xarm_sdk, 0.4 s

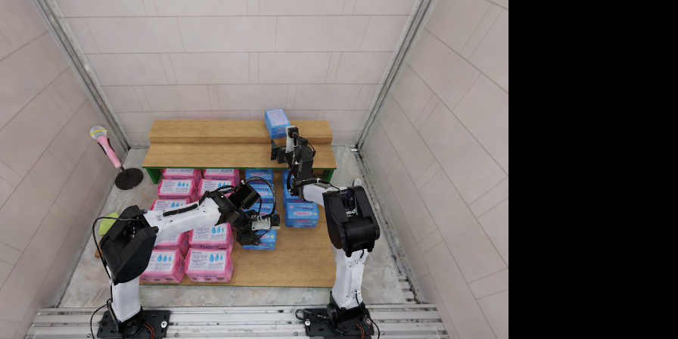R 576 -178 213, 97 22 -3, -22 98 0, 92. L 250 -72 71, -2 -48 -88, 100 -3 0, 57. Camera -105 -59 860, 64 0 -77, -1 -100 -1
right.set_servo_cartesian([576.2, -177.9, 213.0, -173.0, 88.0, -160.2])
right.set_gripper_position(847)
left.set_servo_cartesian([249.6, -71.7, 70.9, -180.0, 28.8, 88.1])
left.set_gripper_position(522)

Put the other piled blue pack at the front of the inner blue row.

right.set_servo_cartesian([579.3, -177.8, 208.8, -187.4, 88.5, -175.2])
left.set_gripper_position(145)
